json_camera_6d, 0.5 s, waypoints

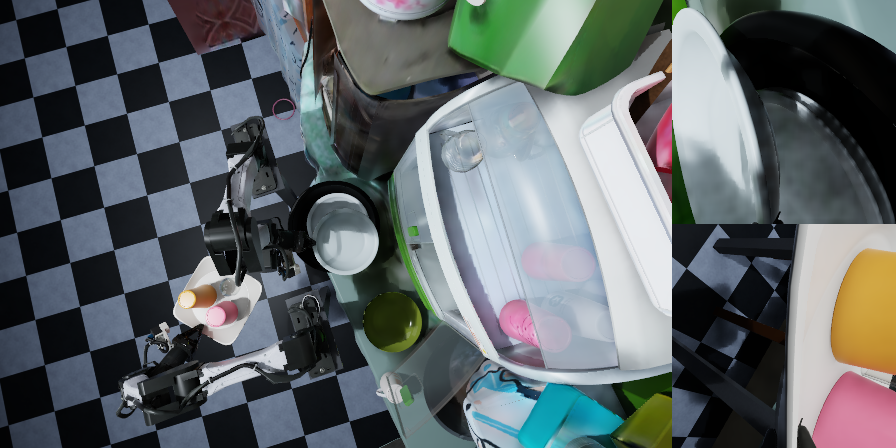R -438 337 1081, 35 -58 73, 32 -66 -68, 8. L -79 63 1100, 75 13 65, -66 -2 76, 4. Camera 1233, 0 -9 -100
{"right": {"position": [-0.438, 0.337, 1.081], "rotation": [-0.880, -0.473, 0.042, 0.322, -0.659, -0.680], "gripper": 0.008}, "left": {"position": [-0.079, 0.063, 1.100], "rotation": [-0.108, 0.991, -0.073, -0.655, -0.016, 0.755], "gripper": 0.004}}

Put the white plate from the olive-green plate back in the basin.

{"right": {"position": [-0.438, 0.337, 1.081], "rotation": [-0.879, -0.476, 0.040, 0.324, -0.655, -0.683], "gripper": 0.000}, "left": {"position": [-0.098, 0.024, 1.103], "rotation": [0.201, 0.958, -0.203, -0.575, 0.284, 0.768], "gripper": 0.000}}
